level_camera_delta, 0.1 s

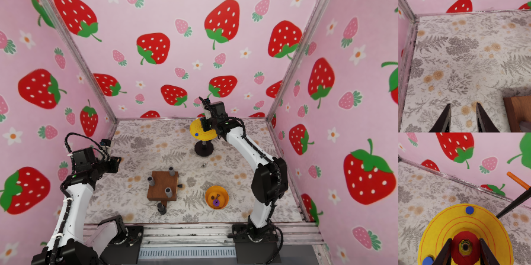R 29 625 604, -34 58 74, 91 0 42, 34. L -407 694 410, 6 66 74, 100 0 -8, 31. Camera 898, -1 77 64, 100 1 0

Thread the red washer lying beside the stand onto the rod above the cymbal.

R499505501501500501494 L500500500500500500501
